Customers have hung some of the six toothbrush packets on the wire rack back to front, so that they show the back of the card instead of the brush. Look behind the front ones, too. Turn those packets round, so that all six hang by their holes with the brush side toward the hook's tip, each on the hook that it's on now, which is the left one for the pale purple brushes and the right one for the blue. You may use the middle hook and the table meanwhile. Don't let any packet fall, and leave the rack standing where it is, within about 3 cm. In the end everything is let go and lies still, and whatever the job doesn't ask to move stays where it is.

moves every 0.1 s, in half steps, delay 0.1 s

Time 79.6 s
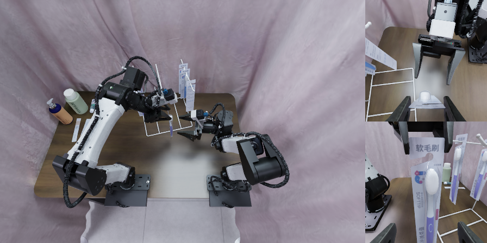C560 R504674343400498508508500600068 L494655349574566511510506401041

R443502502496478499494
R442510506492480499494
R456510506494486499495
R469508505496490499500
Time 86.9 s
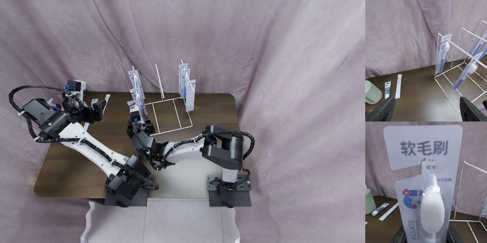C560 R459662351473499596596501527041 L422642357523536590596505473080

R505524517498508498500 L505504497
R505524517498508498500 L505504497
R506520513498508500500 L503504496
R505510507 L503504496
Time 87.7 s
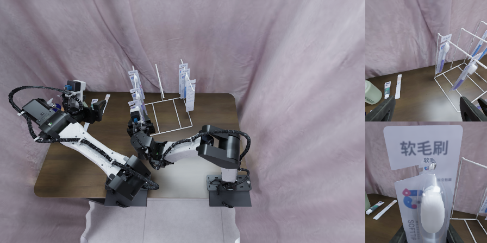C560 R459665353477500597597499523041 L422642356523536590596505473080

L504504499
L504504499
L505504497
L505504497
L505504497
L504504499
L504504499
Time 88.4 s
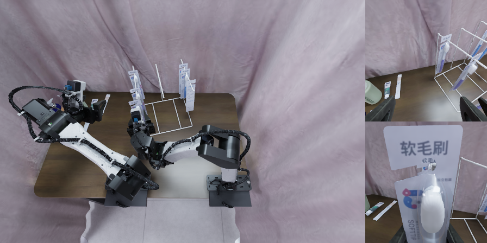C560 R459665353477500597597500523041 L422642356523536590596505473080

L505504497
L504504499
L504504499
L504504499
L504504499
R501500506 L504502499
R502500513 L504502499
R501502516 L504502499
R501500518
R499500518500496500500
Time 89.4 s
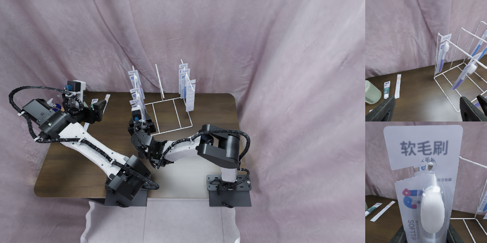C560 R460665355479500598598500521041 L422642356523536590596505473080

R497500516
R494498511500494500500
R491498505500492500500
R490498500500492500500
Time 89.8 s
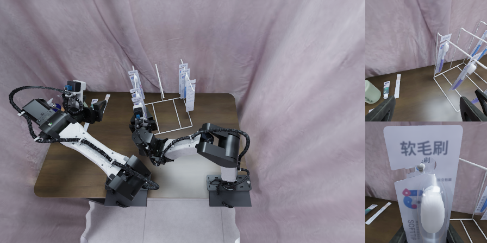C560 R461665357481500598598500519041 L422642356524536590596504473080

R488498498500492500500
R490498500500492500500
R490498500500492500500
R490500500500492500500
R490500498500492500500
R490500498500492500500
R490500500500492500500
R490498500500492500500
R490498500500492500500
R490500498500492500500
R490500498500492500500
R490500500500492500500
R490498500500492500500
R490500500500492500500
R490500498500492500500
R490500498500492500500
R490500500500492500500
R490500498500492500500
R490498498500492500500
R490500500500492500500
R490500500500492500500
R490500498500492500500
R490500498500492500500
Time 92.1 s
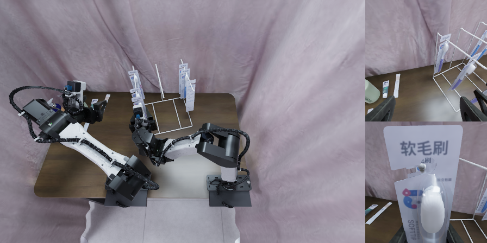C560 R461665357480500598598500520041 L422642356524536590596503473080

R492500501500492500500
R492500499500492500500
R492500499500492500500
R492500499500492500500
R492500501500492500500
R492500501500492500500
R494500499
R494500499
R496500499
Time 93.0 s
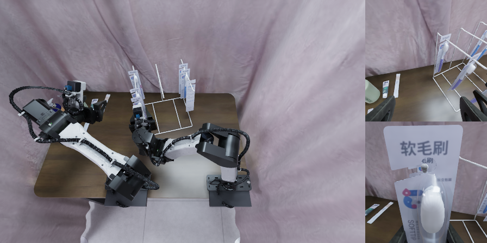C560 R460665357479500598598500521041 L422642356524536590596503473080

R491504506500492498500
R488508512500490498500
R488508512500490498500
R488508512500490498500
R488506510500488498500
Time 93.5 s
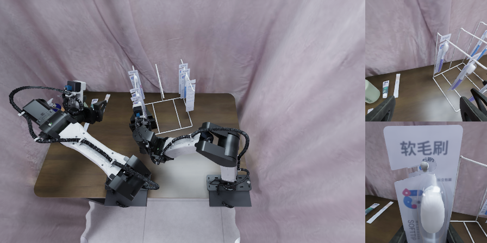C560 R460666359477501597597499523041 L422642356524536590596503473080

R488504510500490498500
R490506510500490498500
R490508510500490498500
R490508510500490498500
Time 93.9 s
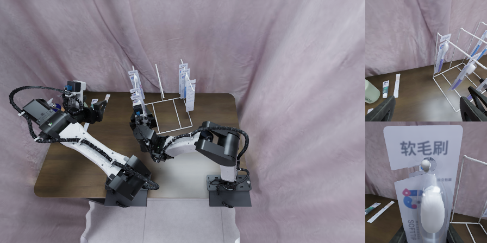C560 R460667361475501597597499525041 L422642356524536590596503473080

R491506506500492498500
R491504503500492498500
R492502499500494500500
R492502499500494500500
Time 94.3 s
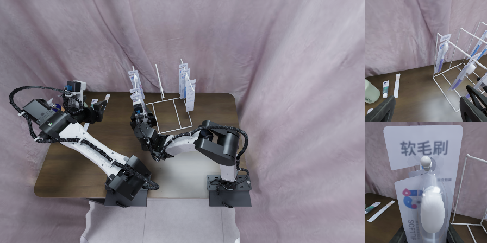C560 R459667362473502596596499527041 L422642356524536590596503473080

R494502499
R494502499
R494502499
R494502499
R496502501
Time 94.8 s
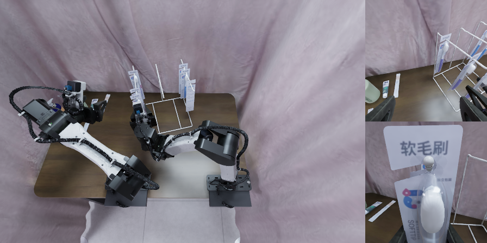C560 R459667362472502596596499528041 L422642356524536590596503473080

hold
hold
hold
hold
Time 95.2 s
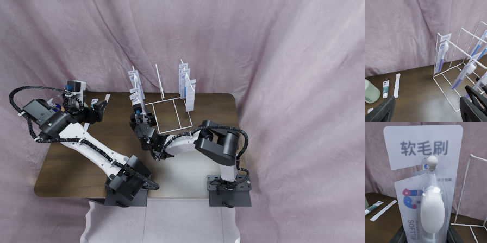C560 R458668362471502596596499529041 L422642356524536590596503473080

R501502504
R504502511
R503506517500498498500
R501508518500494498500
R497508516500492498500
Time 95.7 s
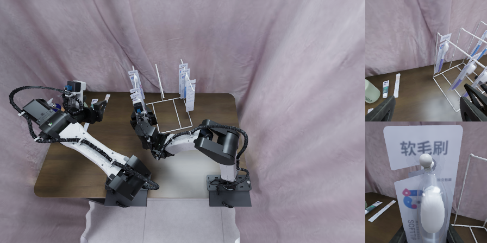C560 R459668364471502596596498529041 L422642356524536590596503473080

R494506513500492498500
R495504505500494498500
R496504501
R498502500500496500529
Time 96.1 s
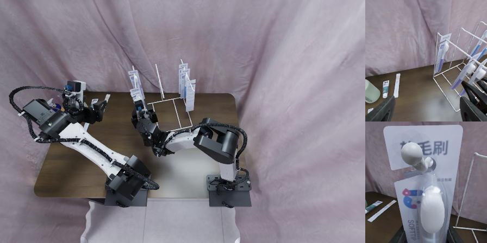C560 R458669366468503595595498532041 L422642356524536590596503473080

R498500498500498500529
R500500498500498498517
hold
hold
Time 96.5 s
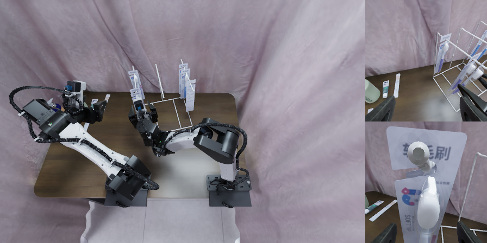C560 R458669366467503594594498533069 L422642356524536590596503473080

hold
R507500485
R511500472
R518488454494504499500
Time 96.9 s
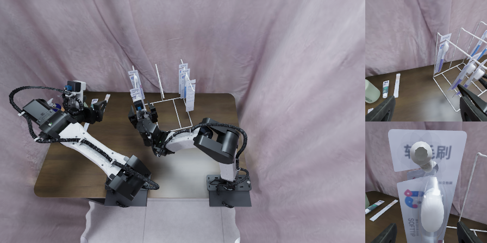C560 R458670366467503594594498533069 L422642356524536590596503473080

R523472441488506500500
R530446444484512501500
R538436458480518498500
R547434474478522496500
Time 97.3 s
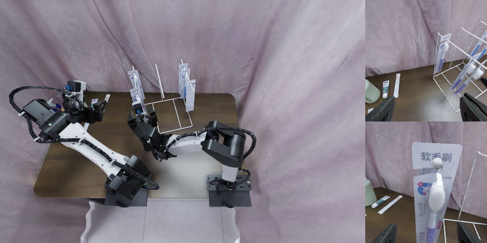C560 R459664358466508594594501534069 L422642356524536590596503473080

R555438477477524492500
R571442476478524488500
R583440476480524486500
R602440488479522482500
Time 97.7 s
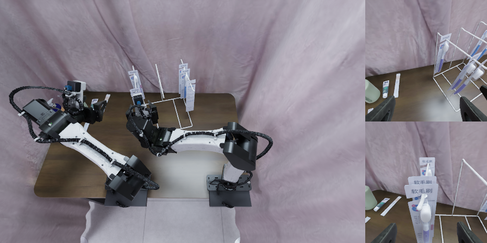C560 R464652357474518595596505526069 L422642356524536590596503473080

R616438496478520478500
R622450511476518475500
R624466520474516475500
R618482523470510472500
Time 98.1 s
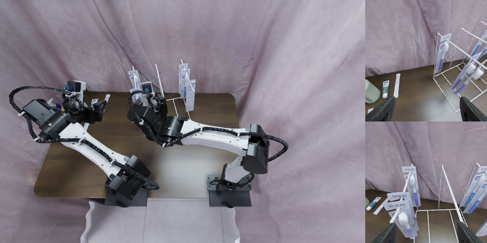C560 R477641359482528594598503518069 L422642356524536590596503473080

R584498509476504475500
R580500506473498479500
R583500511471496483500
R598494519468496484500
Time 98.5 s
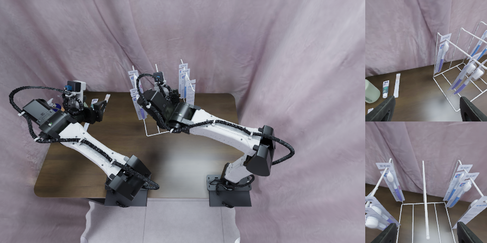C560 R486641364487540591599496516069 L422642356524536590596503473080

R578486508478496488500
R576488495476490488500
R578494494470488489500
R591494500465488490500
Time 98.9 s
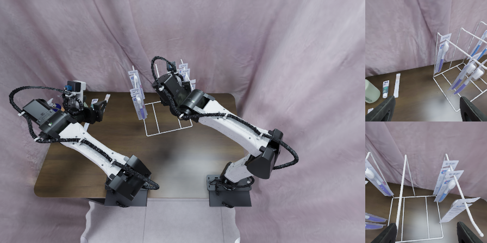C560 R498641370489553584599496516069 L422642356524536590596503473080

R594492494467488494500
R579496479470484497500
R564498469472482497500
R550496468476482498500
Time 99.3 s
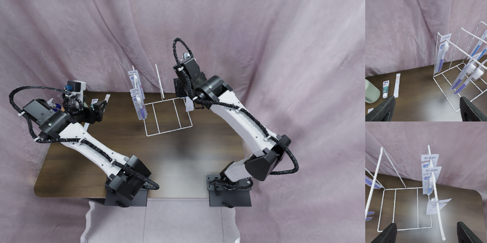C560 R512640374488565575599499517069 L422642356524536590596503473080

R538492470482484499500
R525498476488488498500
R513502482492490499500
R508504487496492497500
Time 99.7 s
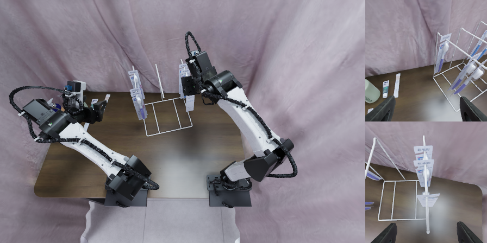C560 R516640373483570569598502522069 L422642356524536590596503473080

R509504494496496497500
R509508497
R508510501
R506510501
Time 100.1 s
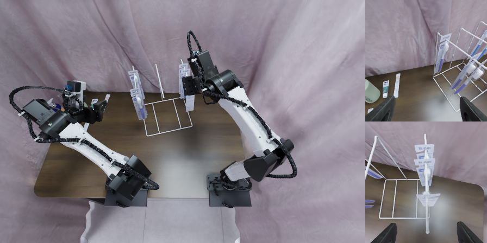C560 R516640374482571569597503523069 L422642356524536590596503473080

R504510501
R502510500
R502510500
R504508499
R504508499
R504508499
